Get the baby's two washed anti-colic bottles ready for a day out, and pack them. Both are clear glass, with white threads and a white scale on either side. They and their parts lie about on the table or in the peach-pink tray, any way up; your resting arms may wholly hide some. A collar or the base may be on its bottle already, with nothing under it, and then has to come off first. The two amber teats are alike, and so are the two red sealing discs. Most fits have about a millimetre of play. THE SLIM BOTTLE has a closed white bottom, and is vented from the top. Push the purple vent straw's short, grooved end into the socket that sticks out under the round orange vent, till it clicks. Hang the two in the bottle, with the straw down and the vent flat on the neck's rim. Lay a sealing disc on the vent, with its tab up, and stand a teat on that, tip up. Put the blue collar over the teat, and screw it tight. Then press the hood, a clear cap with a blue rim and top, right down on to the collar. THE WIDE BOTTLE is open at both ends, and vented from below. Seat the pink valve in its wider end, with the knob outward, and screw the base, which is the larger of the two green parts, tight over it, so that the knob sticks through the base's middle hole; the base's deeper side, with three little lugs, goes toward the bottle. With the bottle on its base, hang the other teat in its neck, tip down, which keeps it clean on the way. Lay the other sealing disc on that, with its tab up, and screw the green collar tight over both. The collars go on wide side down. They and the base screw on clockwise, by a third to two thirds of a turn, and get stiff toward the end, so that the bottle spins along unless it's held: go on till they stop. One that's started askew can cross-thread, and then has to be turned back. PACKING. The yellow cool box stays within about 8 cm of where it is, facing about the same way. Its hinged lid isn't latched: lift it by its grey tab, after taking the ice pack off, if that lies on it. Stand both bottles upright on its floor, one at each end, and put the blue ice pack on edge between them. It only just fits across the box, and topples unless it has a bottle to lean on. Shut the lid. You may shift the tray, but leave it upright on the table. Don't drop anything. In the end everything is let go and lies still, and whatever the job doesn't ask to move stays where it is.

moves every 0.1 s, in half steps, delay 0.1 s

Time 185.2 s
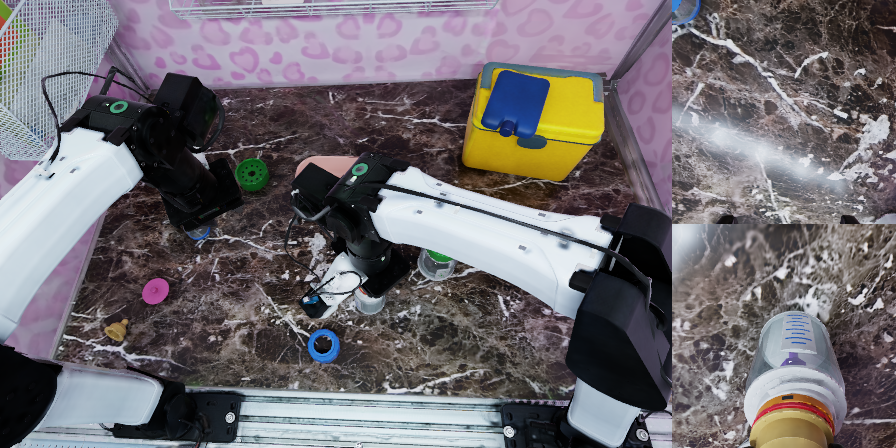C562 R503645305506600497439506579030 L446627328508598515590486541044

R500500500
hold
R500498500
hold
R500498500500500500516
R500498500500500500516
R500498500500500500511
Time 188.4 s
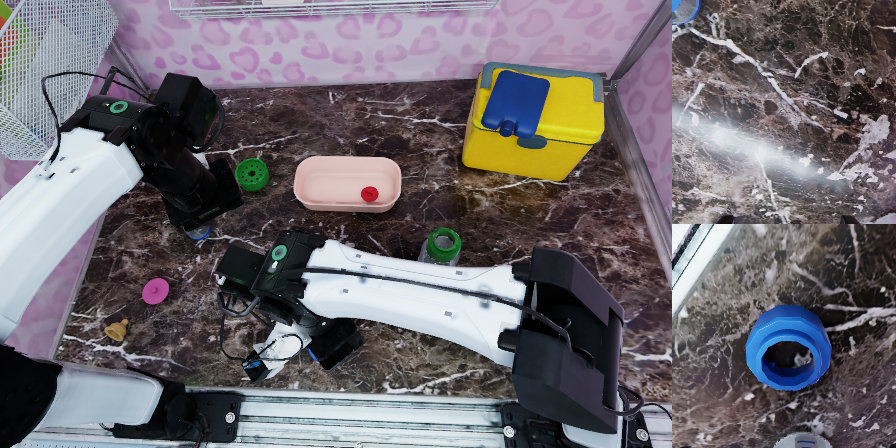C562 R483650286506600498439505579082 L446627328508598515590486541044

R491516492
R489518490
R489518490
R493514495
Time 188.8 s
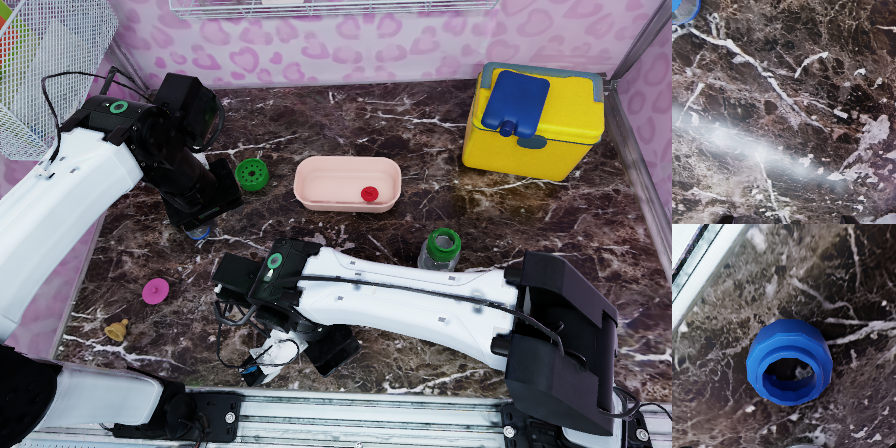C562 R482651285506600498439505579082 L446627328508598515590486541044

R496512497
R498508502
R500508502
R500506502
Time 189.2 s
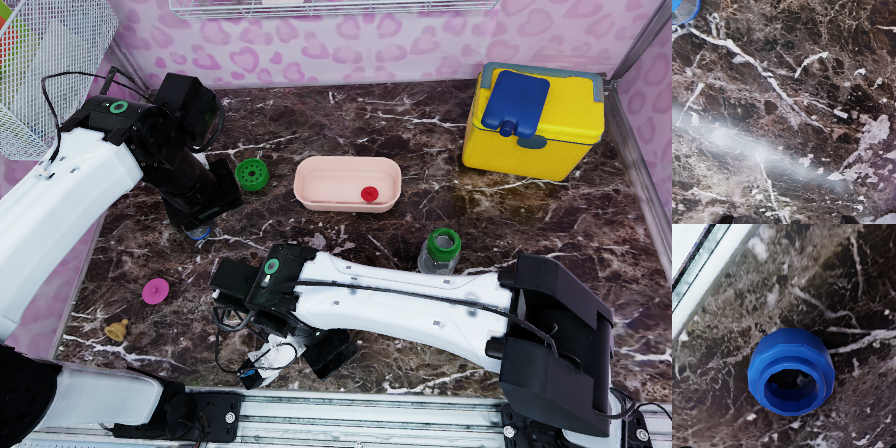C562 R482652284505600498440505580082 L446627328508598515590486541044

R500506502
R500506500
R500504502
hold
hold
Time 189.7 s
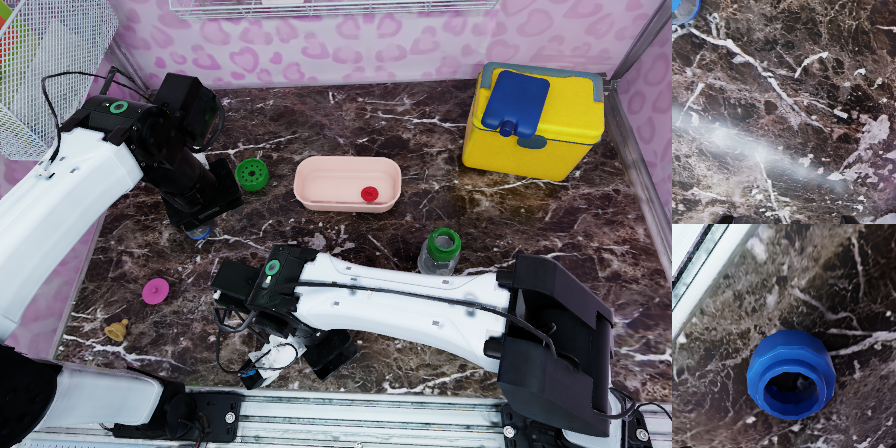C562 R482653284505600498440505580082 L446627328508598515590486541044

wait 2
R500520500
R502538500500502500500
R500548500
R496546501
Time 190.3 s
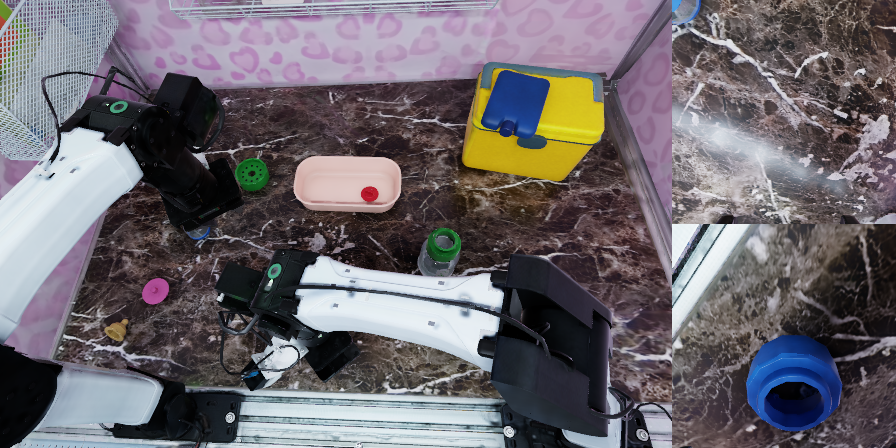C562 R482657284506600498440506580082 L446627328508598515590486541044

R489526504
R489520504503502507500
R491518505
R495518503
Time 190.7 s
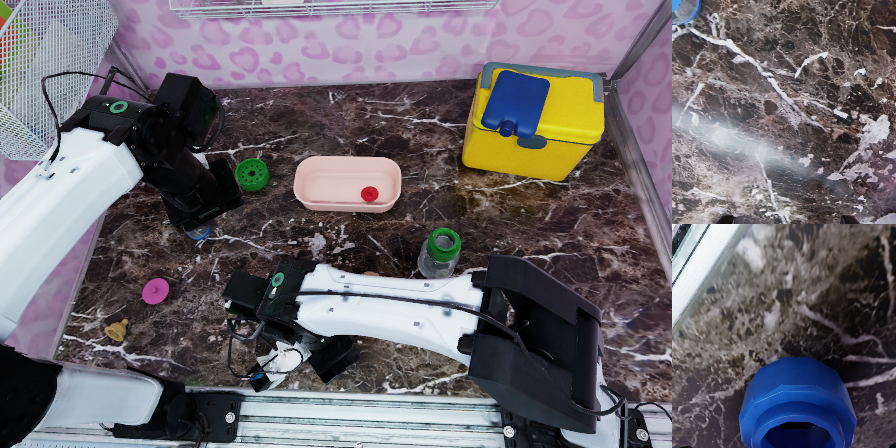C562 R482662284506600498440505580082 L446627328508598515590486541044

R493514503
R493514503
R496516501
R498514500
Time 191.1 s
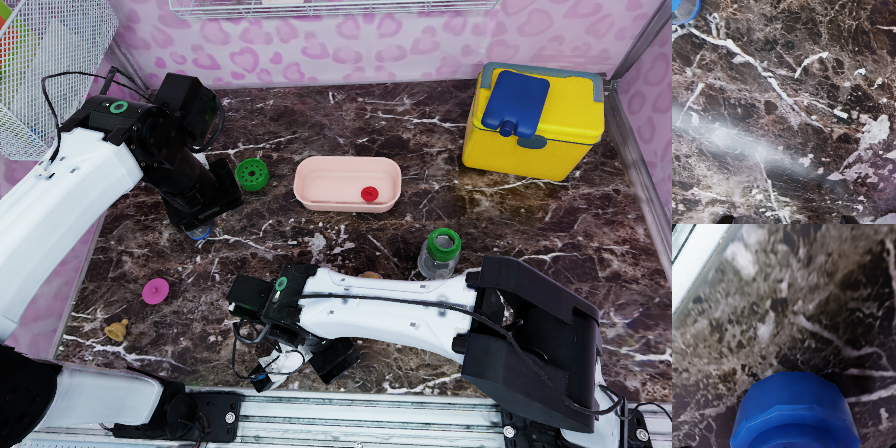C562 R482665284505600499441504580082 L446627328508598515590486541044

R498512502
R496512501
R496508501
R498504500
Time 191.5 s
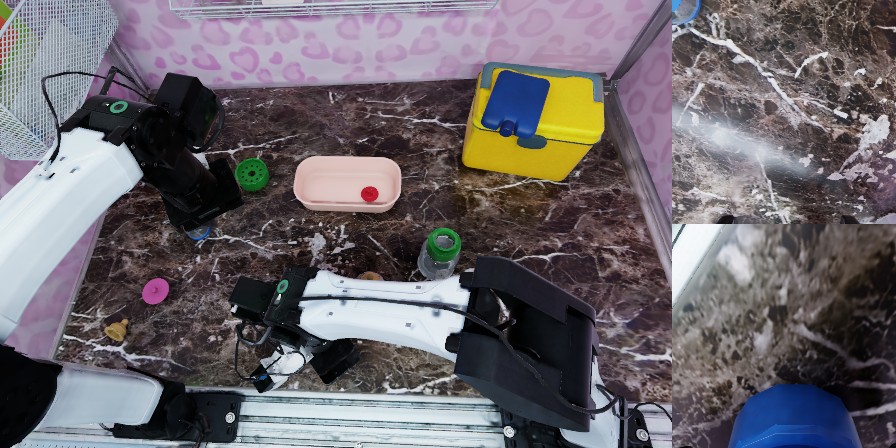C562 R482667284505600499441504580082 L446627328508598515590486541044

hold
hold
R500498500500500500460
R500498500500500500460
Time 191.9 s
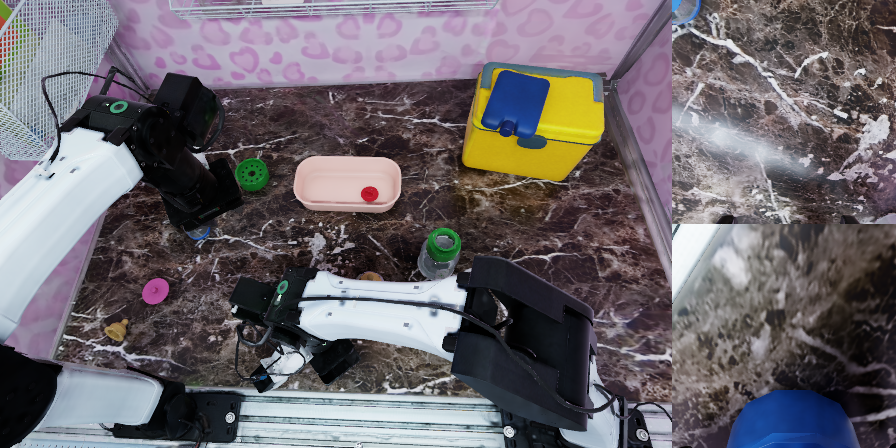C562 R482668284505600499441504580073 L446627328508598515590486541044

R500498500500500500460
R500498500500500500460
R500498500500500500460
R500498500500500500460
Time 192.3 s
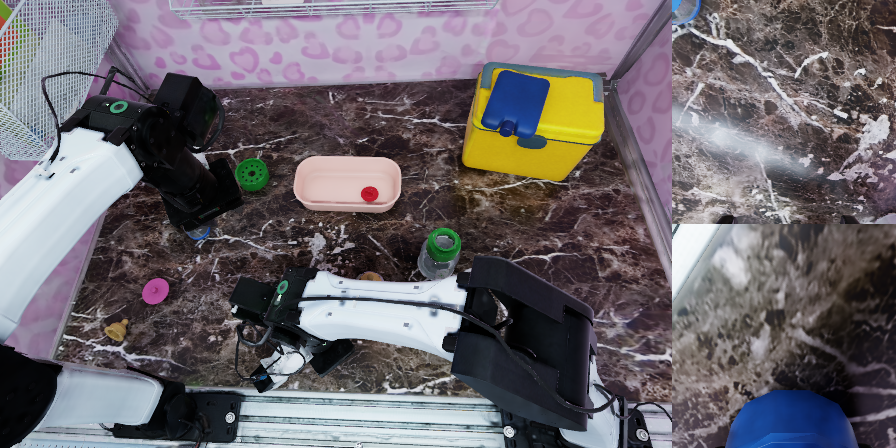C562 R482668284505600499441504580052 L446627328508598515590486541044

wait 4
R501474504
R503450509500496500490
R507420521500492500490
R509394532500488502490
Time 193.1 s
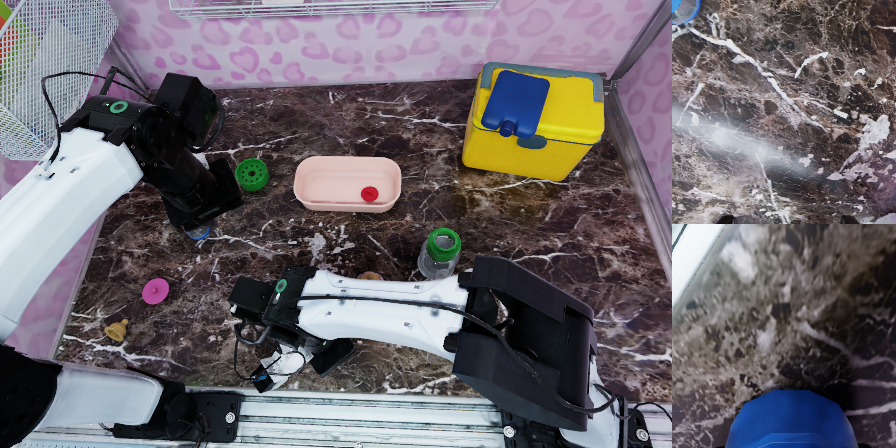C562 R482666284506600498440505580052 L446627328508598515590486541044

R523376546500484502490
R536364554500478502490
R548360552500474502490
R559362548500470500490
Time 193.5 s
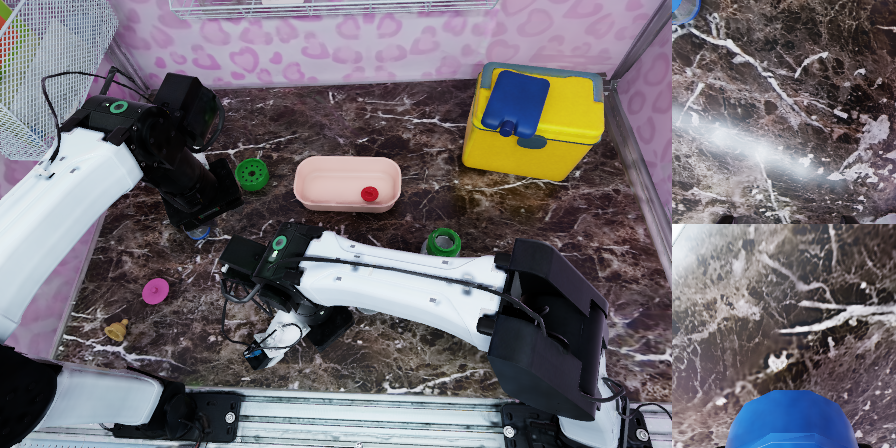C562 R483651292505600499437504577052 L446627328508598515590486541044

R569370537498468498490
R576378533498468498490
R575410524496470497490
R570438515496472497490
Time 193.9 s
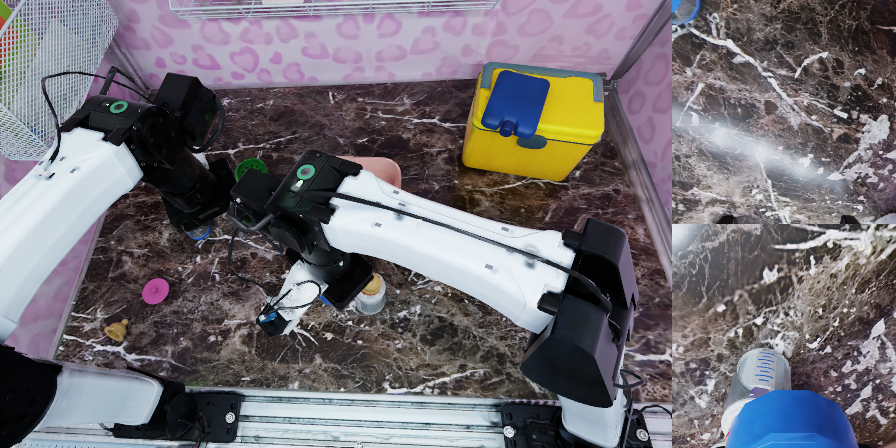C562 R490634301504600499429503570052 L446627328508598515590486541044

R552462506498478500490
R536482500498480500490
R529496497498484502490
R522502500500488502490
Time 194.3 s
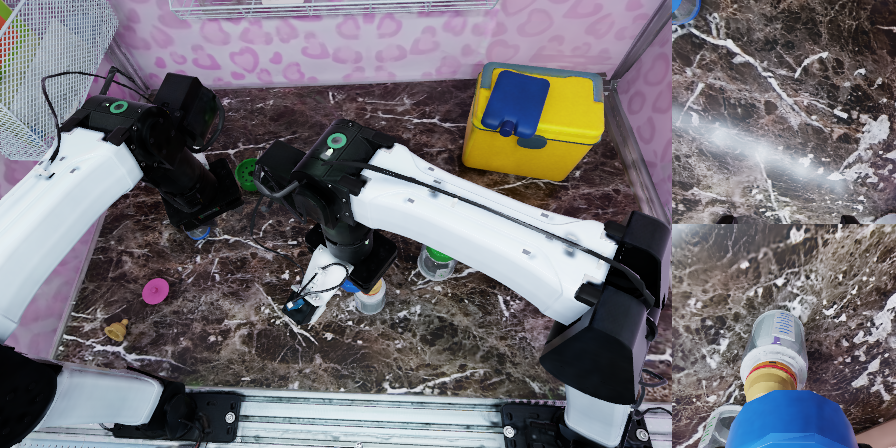C562 R497631303506600498423506563052 L446627328508598515590486541044

R517500505501490506490
R507490507505492509490
R503488505505494509490
R501490504505496509490
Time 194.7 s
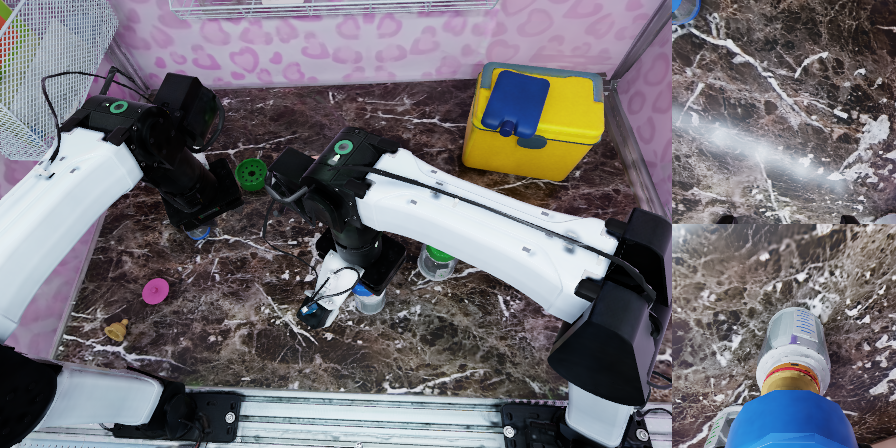C562 R500634303509600497421509561052 L446627328508598515590486541044

R503494505503496509490
R503496505503496509490
R501488504505496509490
R500482502505496509490
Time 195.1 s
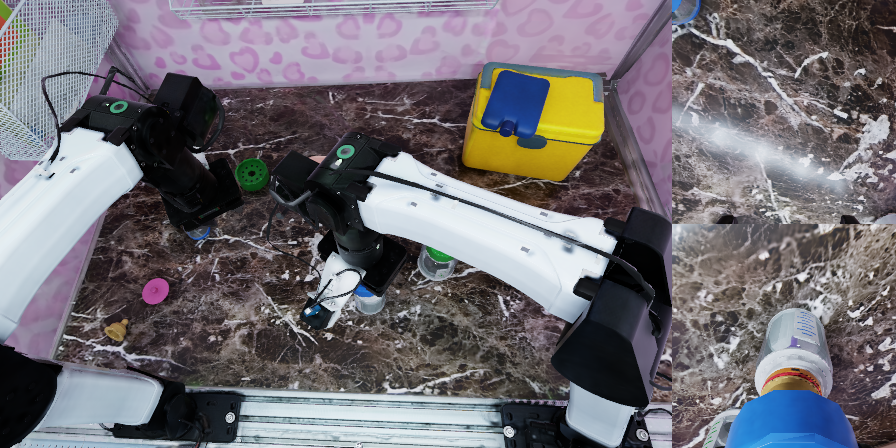C562 R500636303509600497421509560052 L446627328508598515590486541044

R500478502505496509490
R500478502503496509490
R502480500503496509490
R502480500503496507490
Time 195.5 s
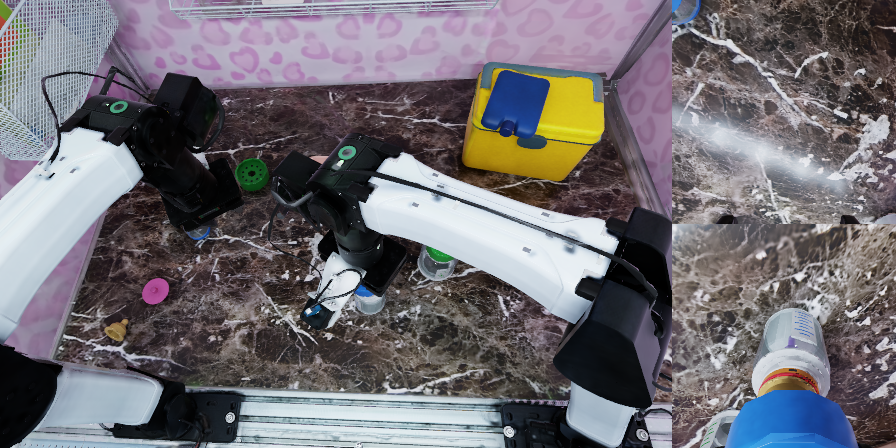C562 R500636303508600497420508560052 L446627328508598515590486541044

R502482500503498507490
R500488500
hold
hold
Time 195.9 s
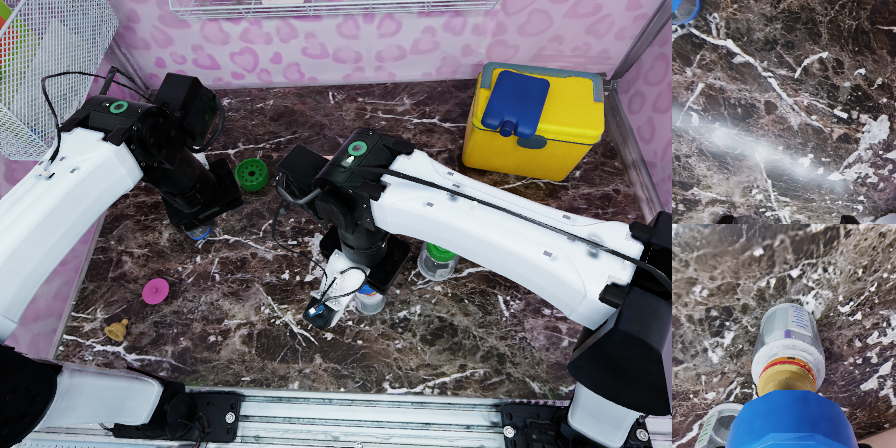C562 R500633304505600499419504559052 L446627328508598515590486541044

R498504500
R498504500
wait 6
R504514503
R505522505
R505520505
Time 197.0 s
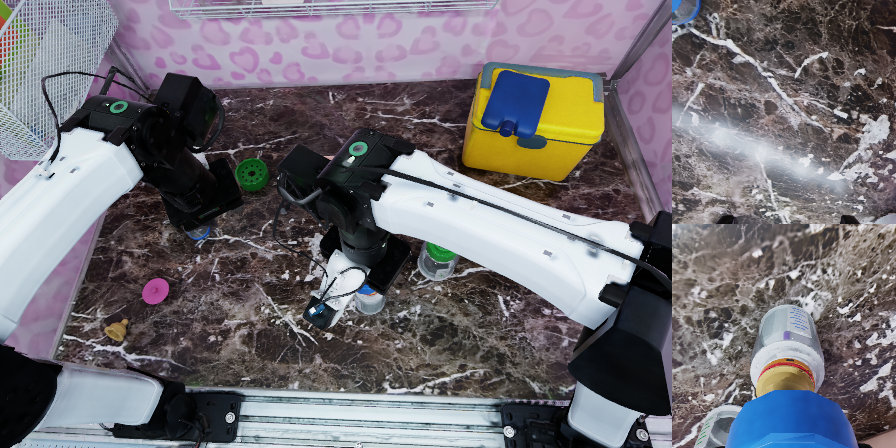C562 R501634304505600499420505559052 L446627328508598515590486541044

R501514506
R499512508
R501514506
R503512507
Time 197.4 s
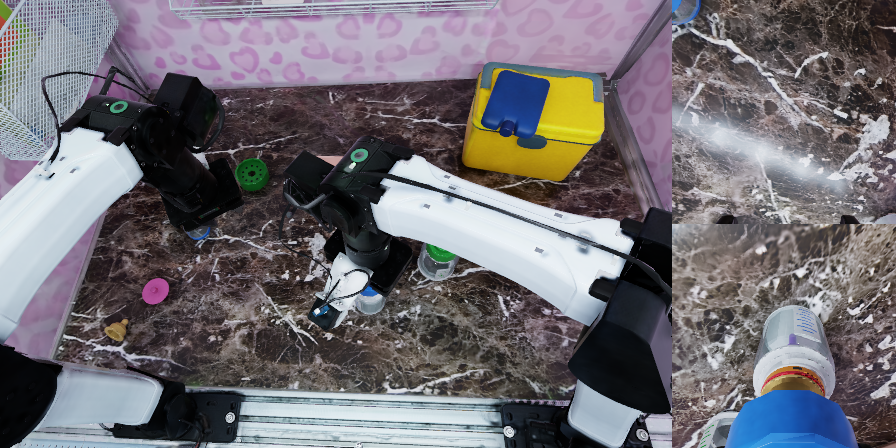C562 R502638304506600498420506559052 L446627328508598515590486541044

R501508506
R501506506
R499500506
R497498504
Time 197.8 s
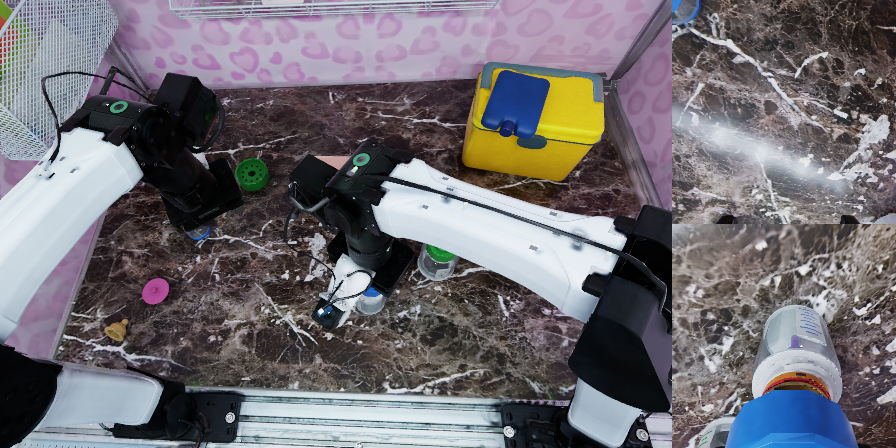C562 R502641305506600498420506560052 L446627328508598515590486541044

R497494504
R498492502
R498492500
R500492500
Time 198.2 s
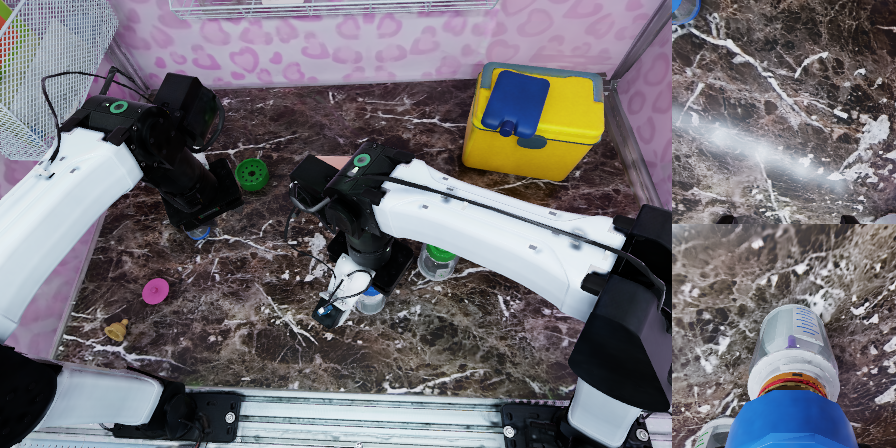C562 R502641305505600498420505559052 L446627328508598515590486541044

R500492500
R500494500
R500494500
R500496500
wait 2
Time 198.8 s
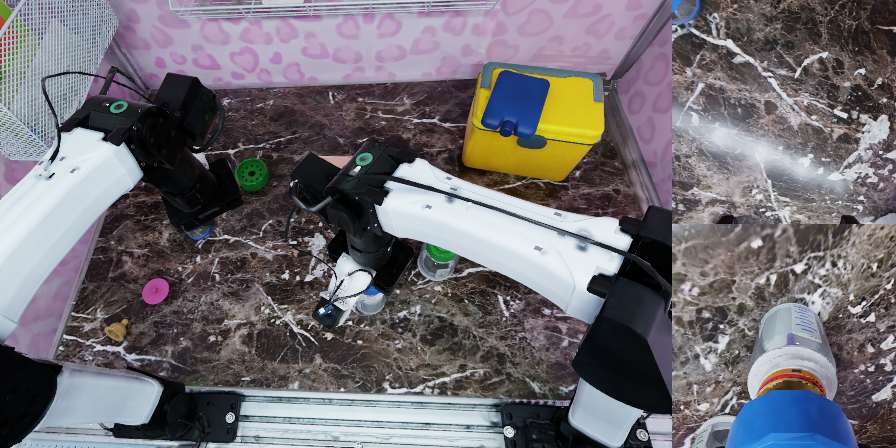C562 R502640305504600499419504559052 L446627328508598515590486541044

hold
R500506500
R500510500
R500516500
R498518500
R498514502
